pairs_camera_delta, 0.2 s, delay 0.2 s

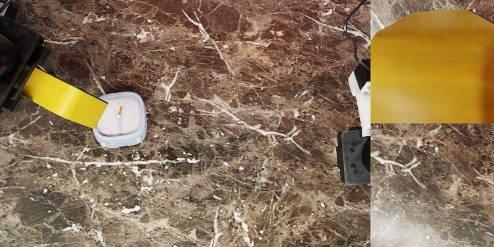R 233 36 611, -5 -2 100, 99 -9 5, 11. L -194 -49 581, 24 24 94, 47 -88 11, 40. Camera 754, 0 -31 -95

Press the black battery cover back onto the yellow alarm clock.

R: position x=+0 y=+0 z=+0 grip=-1 | L: position x=-58 y=+10 z=+33 rotation rx=-6.2 ry=-11.1 rz=-4.3 grip=-15
